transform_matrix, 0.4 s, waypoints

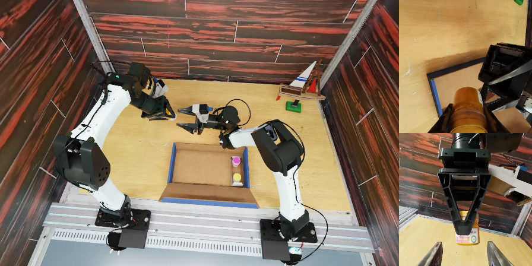R 336 119 226, -5 98 17, 97 1 24, 52. L 331 157 236, 17 -58 -79, -12 -81 57, 31. Camera -159 16 883, 55 3 -84, 7 -100 1
right matrix: -0.239 0.970 -0.051 0.336 -0.176 0.009 0.984 0.119 0.955 0.244 0.168 0.226; gripper: 0.052
left matrix: 0.977 -0.122 0.174 0.331 0.001 -0.814 -0.581 0.157 0.212 0.568 -0.795 0.236; gripper: 0.031

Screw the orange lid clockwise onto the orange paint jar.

right matrix: -0.223 0.974 -0.039 0.339 -0.158 0.004 0.987 0.135 0.962 0.227 0.153 0.225
left matrix: 0.978 -0.121 0.172 0.331 0.001 -0.814 -0.581 0.158 0.211 0.568 -0.795 0.235; gripper: 0.019
